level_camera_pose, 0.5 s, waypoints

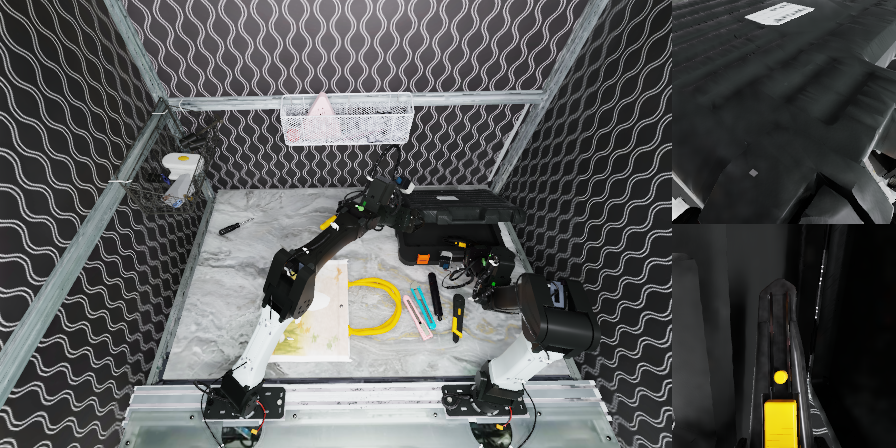R 409 823 544, -1 36 93, -5 -93 36, 29. L 210 721 581, 76 55 34, 61 -42 -67, 79. Camera 902, -2 79 61, 100 2 0
R602706386499536593495407536029 L553680395576555534561458433079

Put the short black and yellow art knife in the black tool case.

R602708396499547589492412546015 L553680395576555533560459431057
